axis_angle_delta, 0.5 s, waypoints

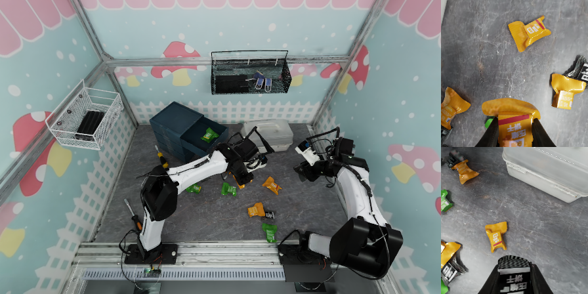R 294 -307 186, 50 38 -77, 60 -80 0, 30. L 276 -83 134, 17 -37 -92, -93 -38 -2, 31. Camera -136 30 859, 63 0 -78, 0 -100 0

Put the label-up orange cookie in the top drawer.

right position: 0.0 0.0 0.0; rotation: 0.86 -0.25 0.45 0.1; gripper: 0.0
left position: 8.6 11.4 14.1; rotation: -0.43 -0.21 0.88 21.6; gripper: 0.0
